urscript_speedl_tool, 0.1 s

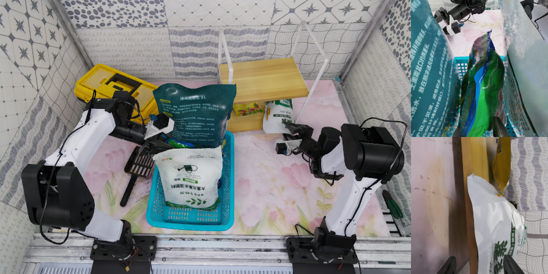R 295 793 545, -48 29 83, 1 -94 33, 49. L -112 627 379, 86 50 -8, -9 0 -100, 27. Camera 842, -2 84 55, 100 3 0

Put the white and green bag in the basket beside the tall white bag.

speedl(in_tool([-0.003, 0.004, 0.000, 0.00, 0.00, 0.00]), a=5) # right
rq_move(115) # right
speedl(in_tool([0.000, 0.000, 0.000, 0.00, 0.00, 0.00]), a=5) # left
rq_move(194) # left
